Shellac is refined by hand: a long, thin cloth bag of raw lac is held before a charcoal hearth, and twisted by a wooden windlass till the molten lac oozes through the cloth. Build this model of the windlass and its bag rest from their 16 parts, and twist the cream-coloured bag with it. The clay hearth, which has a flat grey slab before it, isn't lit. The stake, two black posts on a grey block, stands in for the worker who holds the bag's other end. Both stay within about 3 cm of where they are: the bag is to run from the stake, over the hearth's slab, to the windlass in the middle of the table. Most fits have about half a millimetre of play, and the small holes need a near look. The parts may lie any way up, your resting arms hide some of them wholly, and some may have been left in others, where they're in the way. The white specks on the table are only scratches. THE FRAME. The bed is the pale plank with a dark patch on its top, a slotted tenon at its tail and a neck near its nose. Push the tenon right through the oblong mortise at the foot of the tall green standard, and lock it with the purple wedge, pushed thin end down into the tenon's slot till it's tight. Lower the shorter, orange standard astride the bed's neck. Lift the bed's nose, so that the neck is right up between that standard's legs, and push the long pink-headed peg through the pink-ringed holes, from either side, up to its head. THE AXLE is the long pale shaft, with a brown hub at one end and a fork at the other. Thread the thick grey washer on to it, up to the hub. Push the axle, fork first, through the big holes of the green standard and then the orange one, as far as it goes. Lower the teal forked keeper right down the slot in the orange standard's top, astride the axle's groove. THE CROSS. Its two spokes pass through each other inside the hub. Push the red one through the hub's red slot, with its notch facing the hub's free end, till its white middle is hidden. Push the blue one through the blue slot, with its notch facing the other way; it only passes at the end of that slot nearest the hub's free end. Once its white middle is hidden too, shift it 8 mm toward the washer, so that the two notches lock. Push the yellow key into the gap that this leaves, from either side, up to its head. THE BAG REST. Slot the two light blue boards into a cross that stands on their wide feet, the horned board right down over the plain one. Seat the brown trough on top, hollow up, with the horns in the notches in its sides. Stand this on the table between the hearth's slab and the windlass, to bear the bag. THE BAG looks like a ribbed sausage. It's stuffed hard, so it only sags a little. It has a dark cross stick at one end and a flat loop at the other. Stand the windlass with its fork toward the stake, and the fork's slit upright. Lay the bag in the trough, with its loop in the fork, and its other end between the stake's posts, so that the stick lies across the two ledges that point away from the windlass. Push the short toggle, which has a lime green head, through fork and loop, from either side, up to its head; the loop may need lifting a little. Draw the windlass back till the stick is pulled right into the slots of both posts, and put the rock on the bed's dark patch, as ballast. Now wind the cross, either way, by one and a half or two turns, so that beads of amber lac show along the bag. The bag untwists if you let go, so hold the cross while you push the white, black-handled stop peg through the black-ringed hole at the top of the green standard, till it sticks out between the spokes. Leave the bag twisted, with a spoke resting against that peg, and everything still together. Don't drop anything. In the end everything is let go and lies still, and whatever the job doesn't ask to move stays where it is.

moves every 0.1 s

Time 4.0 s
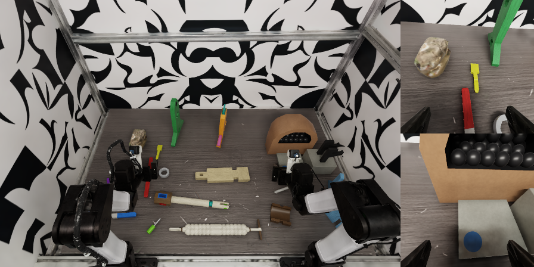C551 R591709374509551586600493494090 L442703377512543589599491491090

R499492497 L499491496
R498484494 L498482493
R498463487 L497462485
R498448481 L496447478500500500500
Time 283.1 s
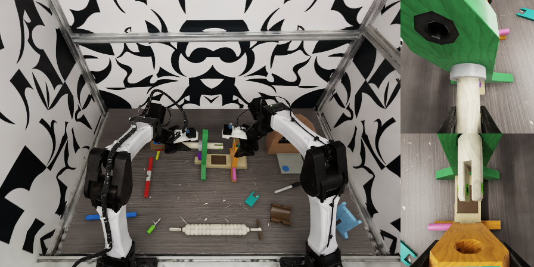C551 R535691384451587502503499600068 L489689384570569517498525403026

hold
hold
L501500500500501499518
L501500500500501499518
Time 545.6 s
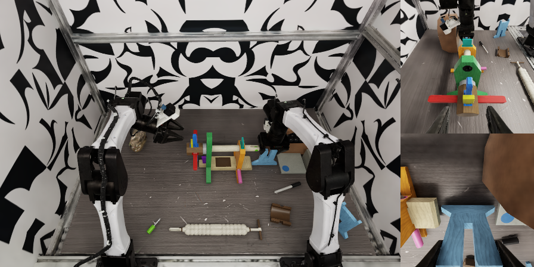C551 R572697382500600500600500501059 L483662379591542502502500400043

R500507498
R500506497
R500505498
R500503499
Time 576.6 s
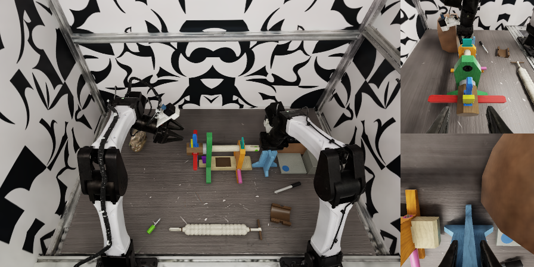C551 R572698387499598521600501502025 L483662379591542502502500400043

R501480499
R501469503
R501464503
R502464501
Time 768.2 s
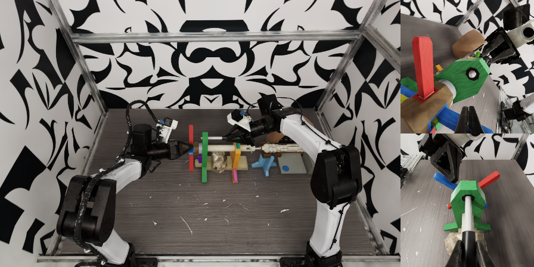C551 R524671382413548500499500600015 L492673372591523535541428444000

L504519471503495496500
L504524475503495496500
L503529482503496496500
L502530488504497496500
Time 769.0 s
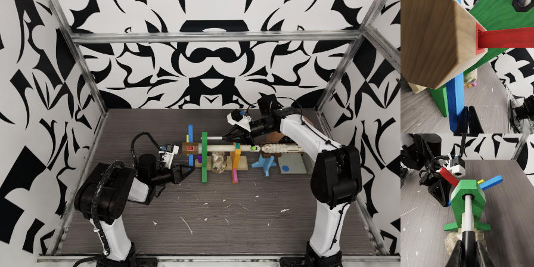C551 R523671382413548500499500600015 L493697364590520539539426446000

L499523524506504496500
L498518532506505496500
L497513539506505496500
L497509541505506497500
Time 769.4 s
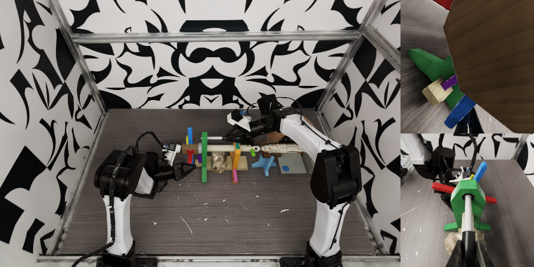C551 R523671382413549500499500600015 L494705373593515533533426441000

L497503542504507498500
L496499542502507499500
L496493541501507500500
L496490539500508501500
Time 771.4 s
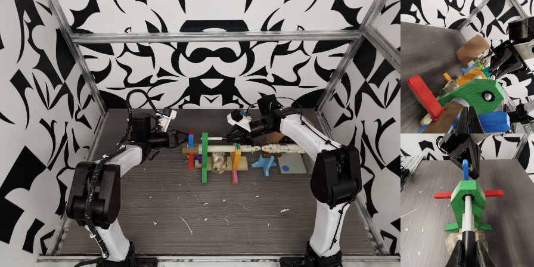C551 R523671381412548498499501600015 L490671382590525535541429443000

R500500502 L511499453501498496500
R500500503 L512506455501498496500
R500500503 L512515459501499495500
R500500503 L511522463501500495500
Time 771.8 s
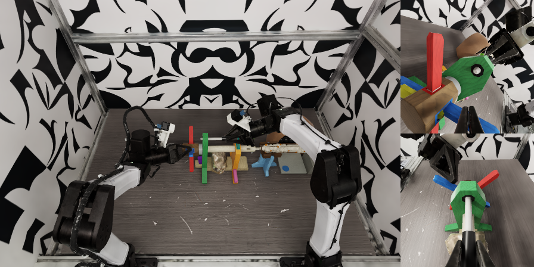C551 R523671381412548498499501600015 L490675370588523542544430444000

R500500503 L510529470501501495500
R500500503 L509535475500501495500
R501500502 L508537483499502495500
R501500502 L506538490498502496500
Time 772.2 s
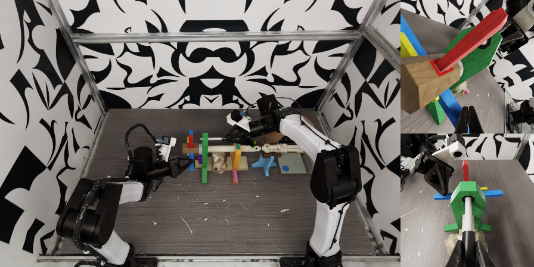C551 R523671381412548498498501600015 L492685364589518543542429443000

R501500502 L504532495499502497500
R501500502 L503518495500502498500
R501500502 L503514497500502498500
R501500502 L502515499
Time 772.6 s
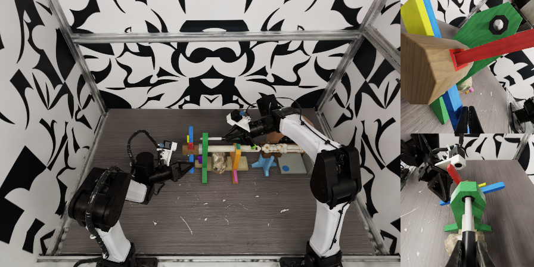C551 R523671381412548499498500600015 L493690364589516542540429442000

L501518500498502499500
L501518500497502499500
L500516501497501499500
L499515503
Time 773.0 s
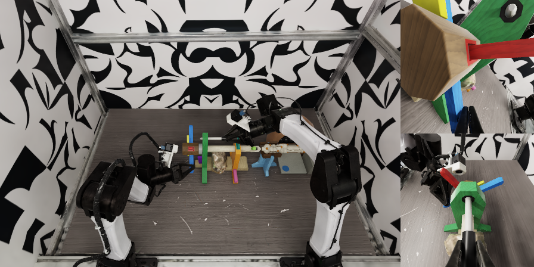C551 R523671382412548499498500600015 L493694364590515540538429441000

L499513504498500499500
L499512505
L499509504
L499506503
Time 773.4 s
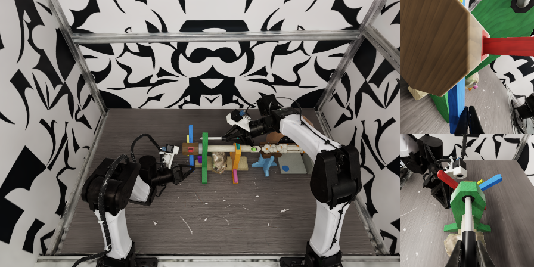C551 R523671382412548499499500600015 L494697364591515539537428441000

L498504503
L498504503
L498504503
L498504503
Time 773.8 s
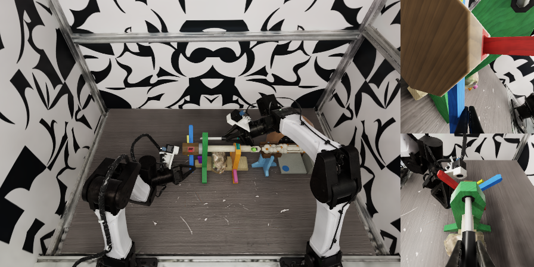C551 R523671382412548499499500600015 L494697365591515539537428441000

L498503503
L498503502
L498502502
L498502501
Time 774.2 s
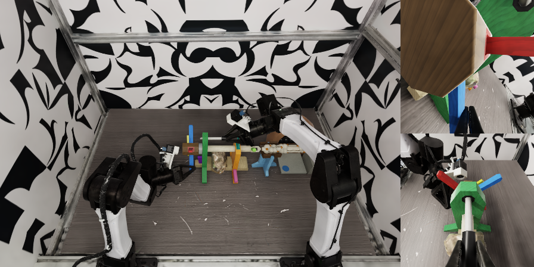C551 R523671382412548499499500600015 L494697365591515538536428441000

L498502501
L498502501
L499502501
L499502501
L499501501
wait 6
R498500500
R496500500
R491500500
R486499500500500501490
R481498499
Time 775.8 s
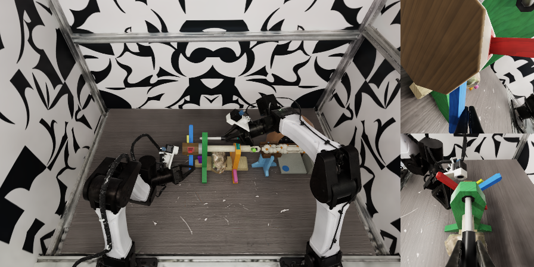C551 R522671382413548499500501600015 L493698365591515539537427442000

R478498499
R476499499
R477499499
R481499499
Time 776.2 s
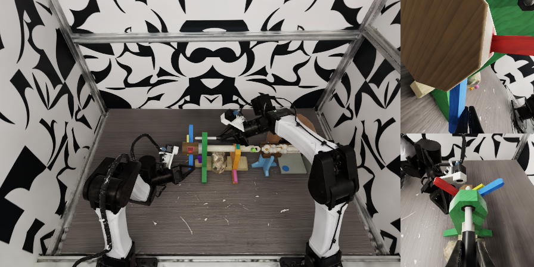C551 R518671382413549500500500600015 L493698365591516539537427443000

R482499499
R482499499501498502490
R481499499501497502490
R481499499501497502490
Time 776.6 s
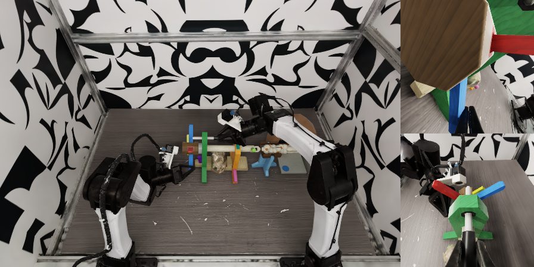C551 R516671382413550501501500600015 L493698365591516539537427443000

R482498499501497502490
R482498499501497502490
R482498500501497502490
R484498499501497503490
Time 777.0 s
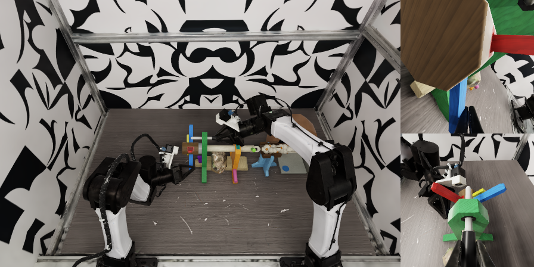C551 R514671382413550501501501600015 L493698365591516539537427443000

R486498500501497503490
R487498500502497503490
R487498499502497503490
R487498499502496503490
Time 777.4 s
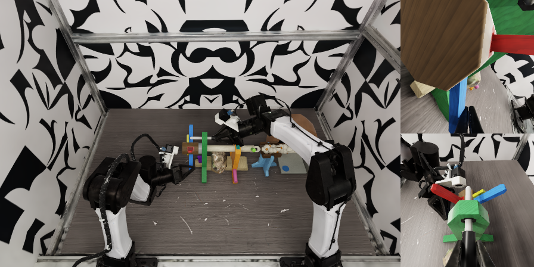C551 R513671382413550501501501600015 L493698365591516539537427443000

R489498501502497503490
R493498500501498502490
R496498499
R500498499
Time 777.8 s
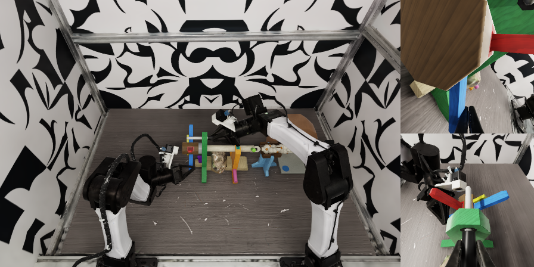C551 R510671382412548500499499600015 L493698365591516539537427443000

R500498498
R500498499
R500498499
R500498498
R500498499
R500498499
R500498499
R500498499
R500498499
R500498499 L501498498
L501496497
L501491495
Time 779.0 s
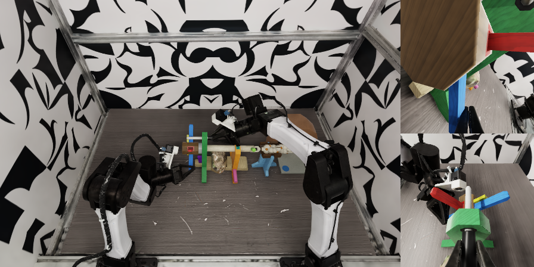C551 R510671382412548500499500600015 L493697365591515539537428442000

L500486493
L500483493499499501500
L499484494498498502500
L499487495497498502500
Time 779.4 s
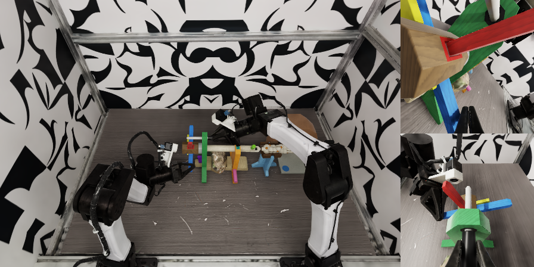C551 R510671382412548500499500600015 L493689363591513539536429440000

L499490496496498503500
L499492497495498503500
L499492499495498504500
L499491501496499504500
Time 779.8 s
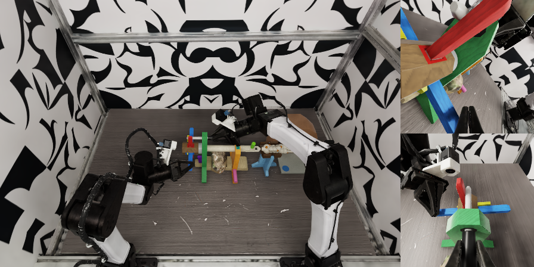C551 R510671382413548500499500600015 L493685362590515540538428442000

L500489503496499503500
L501491503498500502500
L501494502
L501497501
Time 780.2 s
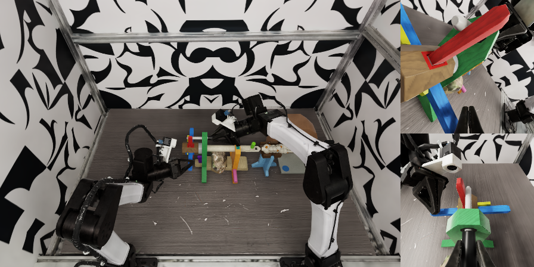C551 R510671382413548500499500600015 L493683363589518541540427445000

L502497501
L502495501
L502494502
L502494501
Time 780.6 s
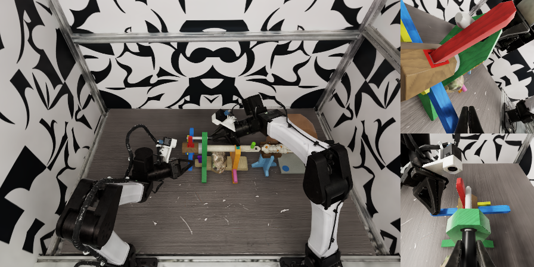C551 R510671382413548500499500600015 L493683363589519541541427445000

L501494501
L501497500
hold
hold
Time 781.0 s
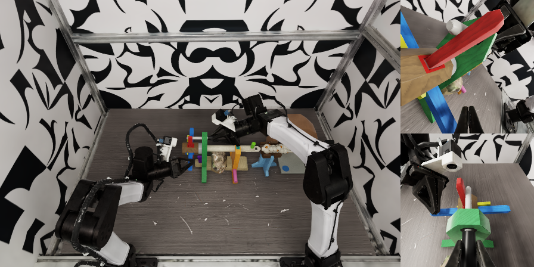C551 R510671382413548500499500600015 L493682363589518541541428444000

hold
hold
R500499499500500500515 L494499500
R500499499500500500515 L487498501
R504498500500500500512 L476496500
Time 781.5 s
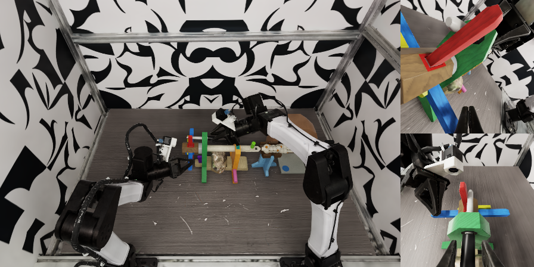C551 R510669382411546499498499600029 L491682363589519541541428444000

R510501501 L467494499
R520498501499502497500 L464493497
R526494499499502497500 L465494495499503500500
R528487497498501497500 L478497493499504500500
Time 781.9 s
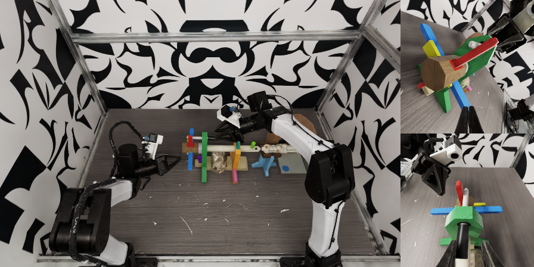C551 R515666384411546500499498600029 L479679365588518544543429444000

R525483494498500497500 L490500492498505500500
R520481492498500497500 L500503491498505499500
R513491489497499496500 L501503493498504499500
R511497488496500496500 L501501495499503499500
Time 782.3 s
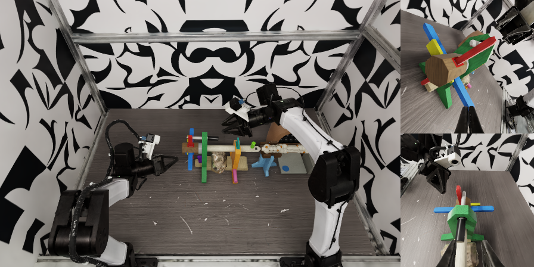C551 R520659384411545501499496600029 L478680364589519542542429444000

R511499490496500496500 L500501496
R512498492496501496500 L500501497
R511496494497501496500
R510498494497501496500
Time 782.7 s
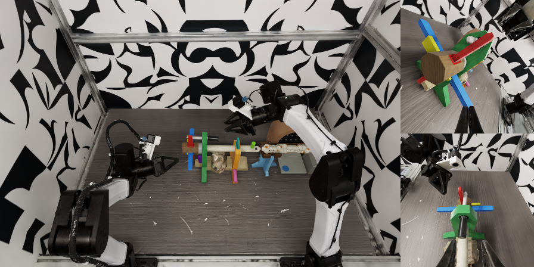C551 R522655384411545501499497600029 L478680363590519540540428443000

R509500493497500496500
R509502493496500496500
R509502494496501496500
R507506494496501496500
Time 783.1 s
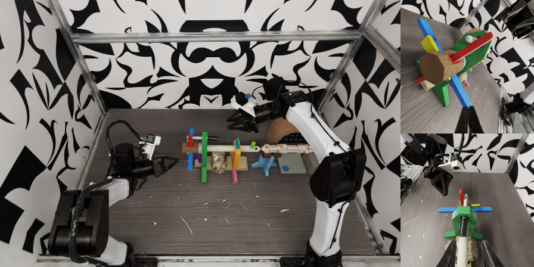C551 R524652383411545501499496600029 L478680362590519540540428443000

R505510495495501496500
R504511495496501496500
R504510496496501496500
R504510496496501496500
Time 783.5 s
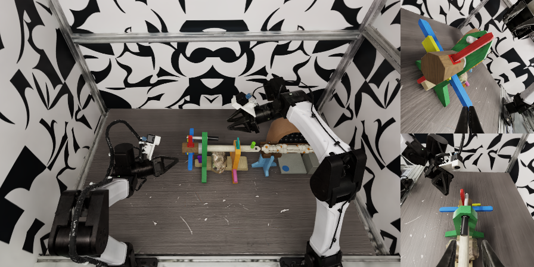C551 R524652383411545500499497600029 L478680362590519540540428443000

R504510496496501496500
R503509498497501497500
R503508499498501497500
R502507500499501497500
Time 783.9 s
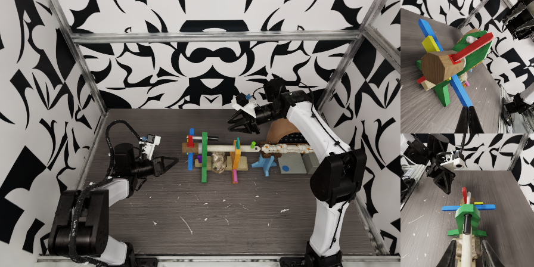C551 R525653382411546499499499600029 L478680362590519540540428443000

R502507500
R501505501
R500504500
R500503500
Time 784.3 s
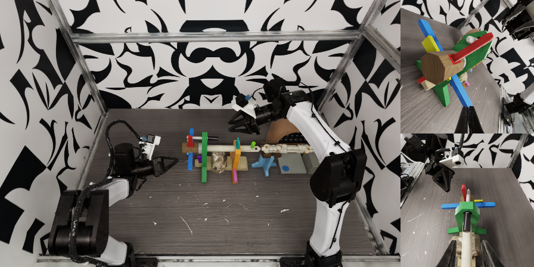C551 R525654382412548500499499600029 L478680362590519540540428443000

R500503500
hold
hold
hold
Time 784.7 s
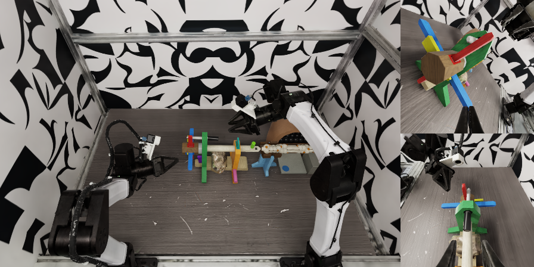C551 R525654382412548500499500600029 L478680363590519540540428443000

hold
hold
hold
hold
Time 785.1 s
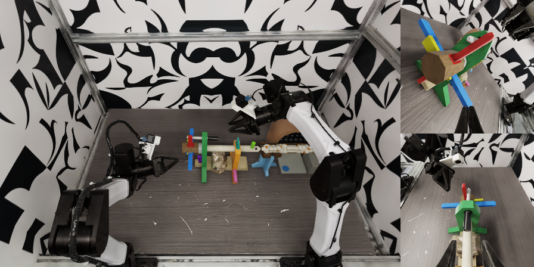C551 R525655382412548500499500600029 L478680363590519540540428443000

hold
hold
hold
hold
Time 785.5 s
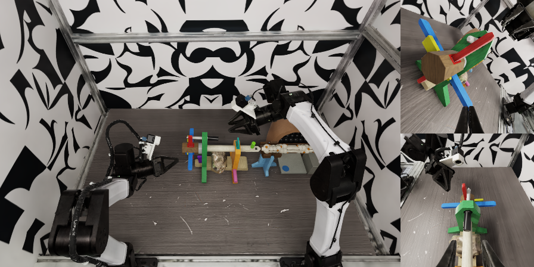C551 R525655382412548500499500600029 L478680363590519540540428443000

hold
hold
hold
hold
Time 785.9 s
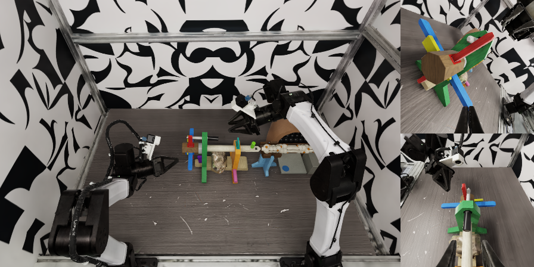C551 R525655382412548500499500600029 L478680363590519540540428443000

done
